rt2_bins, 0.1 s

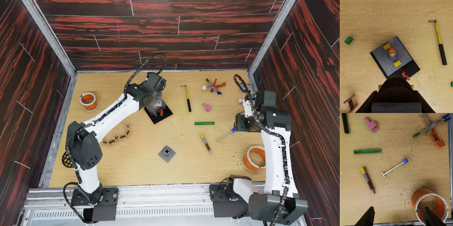R 237 -339 226, 38 -2 -93, -6 -100 0, 62. L 402 46 192, 55 -7 -83, -6 -100 5, 49. Camera -108 -8 936, 50 -3 -86, -3 -100 1

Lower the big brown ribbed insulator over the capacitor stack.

0 128 128 128 128 128 128 84 135 128 130 128 127 127 235
